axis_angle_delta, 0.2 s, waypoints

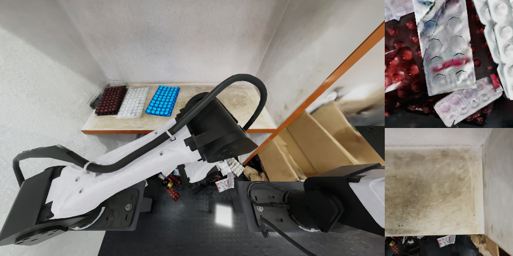R 281 -175 690, 49 -1 -87, 0 -100 1, 43. L 141 -9 68, 29 -7 -95, 4 -100 9, 3. Camera 1 1 688, 58 1 -81, 0 -100 -1

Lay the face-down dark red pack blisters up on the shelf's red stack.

right rotation: -0.33 -0.20 -0.92 0.1; gripper: 4.2
left position: -0.7 1.5 -2.4; rotation: 0.35 0.86 -0.37 6.8
